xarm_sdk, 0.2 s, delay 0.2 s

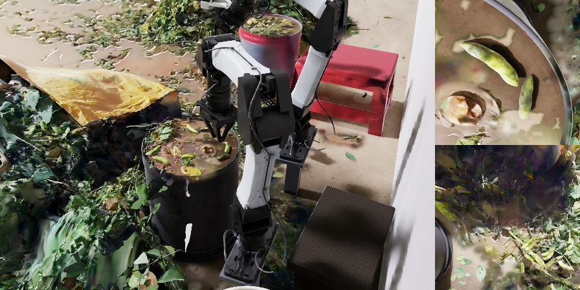R 273 -274 504, 47 0 -88, 0 -100 0, 95. L 155 62 385, 3 -1 -100, -86 50 -3, 22. Camera -196 923 1048, 30 -74 -60, -93 -38 0
right.set_servo_cartesian([273.5, -273.9, 503.8, 179.9, -28.3, 0.2])
right.set_gripper_position(850)
left.set_servo_cartesian([154.8, 62.3, 384.8, -178.3, 0.1, -120.1])
left.set_gripper_position(202)

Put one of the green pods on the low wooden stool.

left.set_servo_cartesian([149.7, 65.4, 377.9, -180.6, 0.7, -122.5])
left.set_gripper_position(192)
